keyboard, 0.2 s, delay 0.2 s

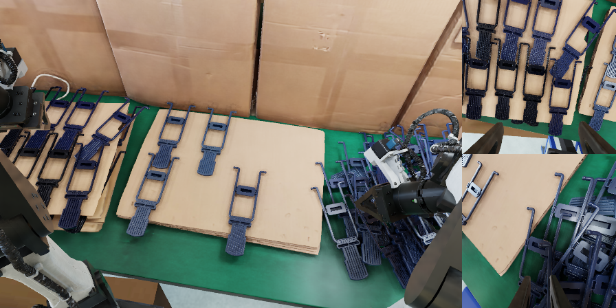R 271 634 353, -48 80 36, 85 32 42, 20. L -387 499 441, -1 94 33, 100 -1 7, 76. Camera 728, 0 80 60, 100 0 0

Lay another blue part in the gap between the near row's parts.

-
